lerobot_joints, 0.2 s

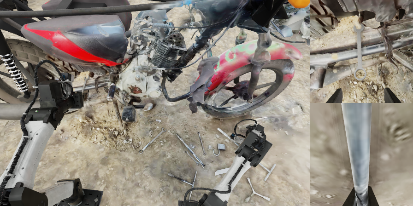R joints -39 166 125 -39 9 -85, 407 -642 20, 3 -24 -97, 71 -68 19, 11. L joints 10 66 66 -32 4 2, 360 332 484, 86 8 -51, 9 -100 1, 51. Camera -111 -57 1040, 64 4 -76, 10 -99 3
{"right_j1.pos": -38.6, "right_j2.pos": 166.0, "right_j3.pos": 125.4, "right_j4.pos": -39.4, "right_j5.pos": 9.4, "right_j6.pos": -84.8, "right_grip.pos": 12, "left_j1.pos": 10.3, "left_j2.pos": 66.0, "left_j3.pos": 66.4, "left_j4.pos": -31.6, "left_j5.pos": 4.4, "left_j6.pos": 2.1, "left_grip.pos": 55}

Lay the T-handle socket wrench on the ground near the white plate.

{"right_j1.pos": -39.4, "right_j2.pos": 167.0, "right_j3.pos": 126.8, "right_j4.pos": -43.4, "right_j5.pos": 11.1, "right_j6.pos": -83.3, "right_grip.pos": 0, "left_j1.pos": 10.4, "left_j2.pos": 65.8, "left_j3.pos": 65.7, "left_j4.pos": -31.9, "left_j5.pos": 3.4, "left_j6.pos": 2.2, "left_grip.pos": 55}
